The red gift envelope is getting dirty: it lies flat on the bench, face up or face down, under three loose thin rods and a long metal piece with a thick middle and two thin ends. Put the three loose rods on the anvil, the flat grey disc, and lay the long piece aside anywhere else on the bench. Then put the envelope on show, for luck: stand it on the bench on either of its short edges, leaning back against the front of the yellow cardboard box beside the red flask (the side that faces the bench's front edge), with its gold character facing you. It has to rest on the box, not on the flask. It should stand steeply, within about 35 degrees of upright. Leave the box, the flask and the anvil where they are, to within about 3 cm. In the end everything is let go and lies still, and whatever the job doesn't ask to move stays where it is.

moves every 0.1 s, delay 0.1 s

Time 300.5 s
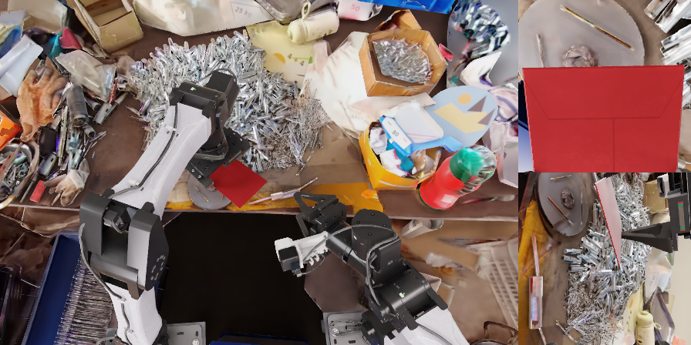C567 R518669301437542565485411543057 L480684326510599495568497573083

R475496495519481496500 L502484487496492502500
R483492497514487499500 L498484488498495502500
R489490498511492501500 L496485488498497502500
R492492498507494502500 L496485489499498502500
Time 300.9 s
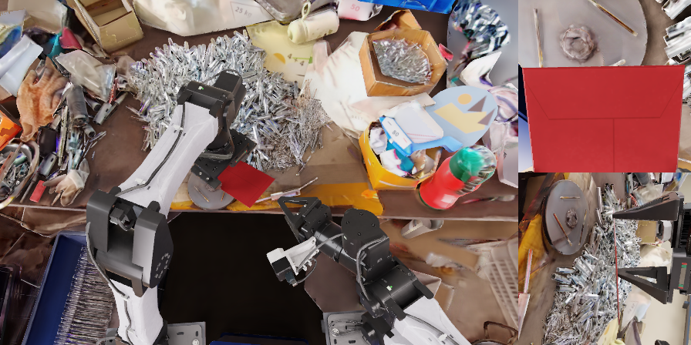C567 R513670301430538560472408526057 L483684325511599492563499578083

R494494498505495502500 L496485489
R495496498504496502500 L497485490
R495496498503497502500 L497486493
R496498498502498501500 L497487496
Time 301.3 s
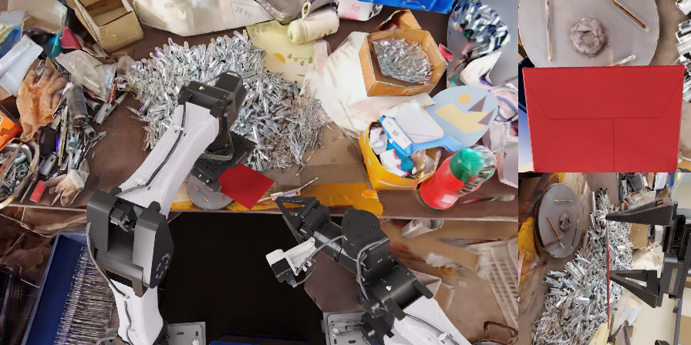C567 R512669301428536560472407523057 L482684323510599489562502579083

R498498499 L497488499
L498490500
L499495501
L499500502
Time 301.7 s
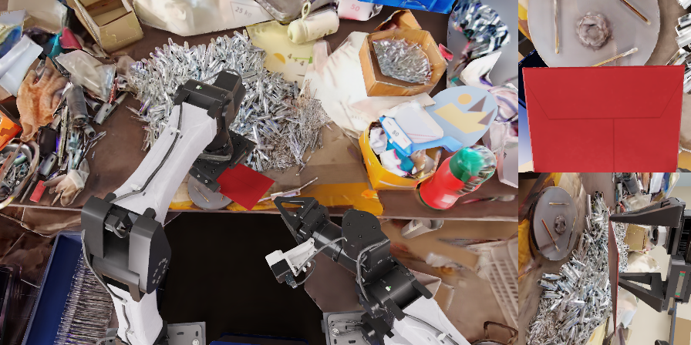C567 R511669301427534559473406521057 L482680322511599491562500579083

L499502502
L499503502
L499502502
L499502501
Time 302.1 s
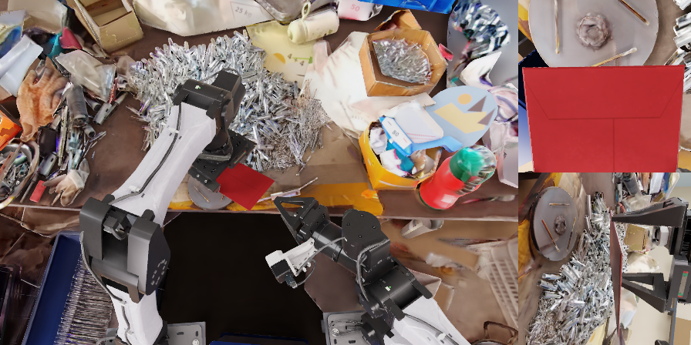C567 R511669301427534559473406521057 L482680322510599491562500579083

L500502501
L500502501
L500502501
L500502501
L500502501
R488503509500500500495 L500502501
R477506518500500499495 L500502501
R468507526500501499492 L500502501
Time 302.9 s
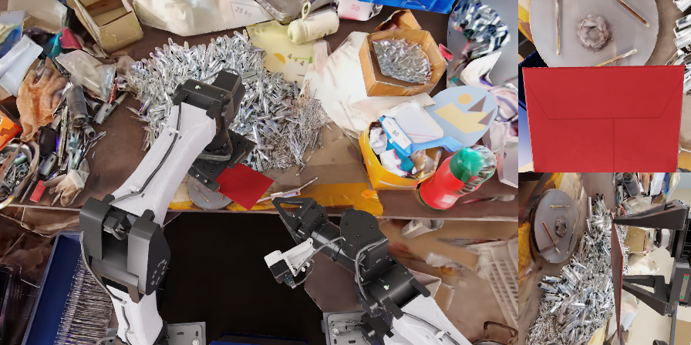C567 R509671301426536557471407522053 L482680322510599491562500579083

R467496533503503502492 L500502501
R472479535507505505494 L500502501
R475467535510506508500 L500502501
R485469527508506508500 L500502501
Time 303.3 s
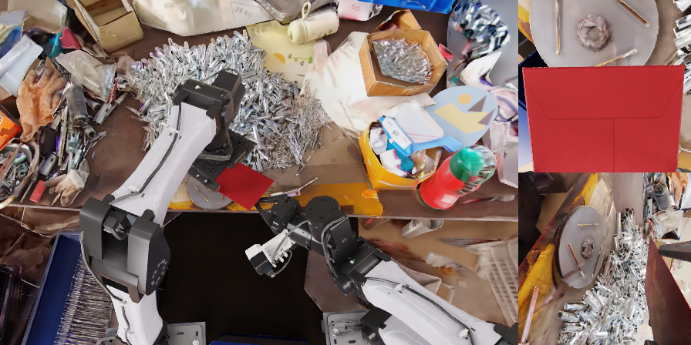C567 R499680306427544552464410526044 L482680322510599492562501579083

R491473520507505507500
R494471517507505507495 L502501500
R494471516507505507495 L502501500
R495471516506505507492 L502501500
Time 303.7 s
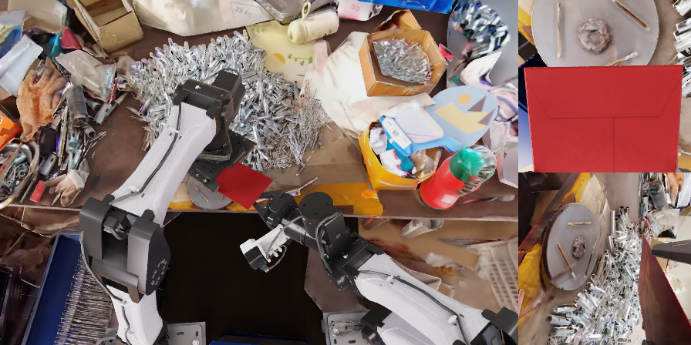C567 R498680307427544553465410526041 L481680322509599492562501579083

R495473516506504507492 L501501500
R496475514506504506492 L501501500
R497480512505503505492 L501501499
R499488507503502503492
